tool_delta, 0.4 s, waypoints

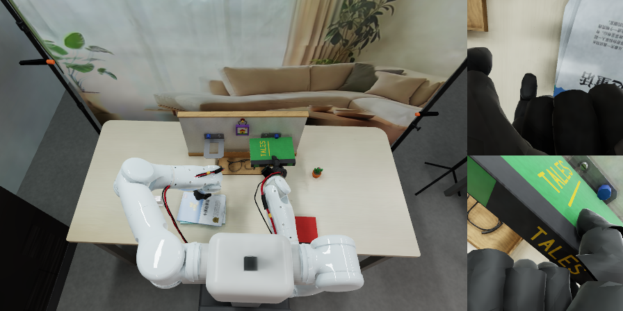R 160 1112 659, 5 -14 99, 0 -99 -14, 27, tips -7 -134 192, -5 -168 190, -20 -127 109, -5 -129 101, 11 -124 92. L -136 1210 584, 33 64 69, -50 74 -45, 37, tips -29 113 191, -29 158 187, -34 122 110, -15 126 104, -3 128 97. Camera 1277, -2 85 52, 100 2 0

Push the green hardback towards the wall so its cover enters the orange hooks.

R501498507501498500491t500500500i500499500 L500500500500500500503t500500500i501499500l500500500
